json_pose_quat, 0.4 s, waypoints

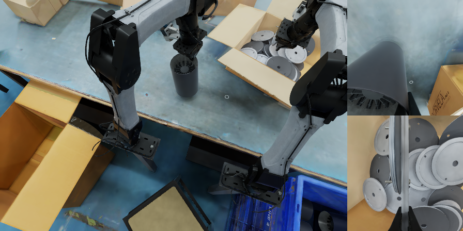R 487 -183 167, 31 12 -94, -4 -99 -14, 9. L 322 105 167, 6 -14 -99, 94 -32 11, 5. Camera -127 4 703, 37 14 -92, 34 -94 -1
{"right": {"position": [0.487, -0.183, 0.167], "rotation": [0.064, -0.985, 0.032, -0.158], "gripper": 0.009}, "left": {"position": [0.322, 0.105, 0.167], "rotation": [0.076, 0.812, 0.578, -0.015], "gripper": 0.005}}

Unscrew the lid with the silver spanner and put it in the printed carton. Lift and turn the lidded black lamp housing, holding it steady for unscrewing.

{"right": {"position": [0.472, -0.161, 0.165], "rotation": [-0.070, -0.990, -0.023, -0.123], "gripper": 0.000}, "left": {"position": [0.305, 0.125, 0.154], "rotation": [0.008, 0.819, 0.573, 0.004], "gripper": 0.000}}
